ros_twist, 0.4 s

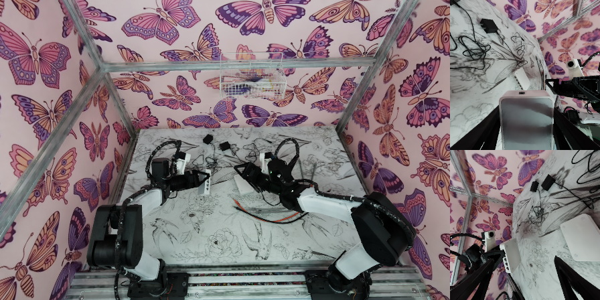R 352 0 162, 60 70 -39, 2 -50 -86, 92. L 355 158 137, 44 -81 -38, -33 -54 78, 67. Camera -116 68 886, 63 0 -77, -2 -100 -1

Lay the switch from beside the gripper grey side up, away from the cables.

right_twist: {linear: {x: 0.050, y: -0.040, z: -0.052}, angular: {x: -1.47, y: -0.10, z: 0.35}}
right_gripper: {position: 0.093}
left_twist: {linear: {x: -0.033, y: 0.209, z: 0.000}, angular: {x: 1.15, y: -0.44, z: -0.69}}
left_gripper: {position: 0.026}
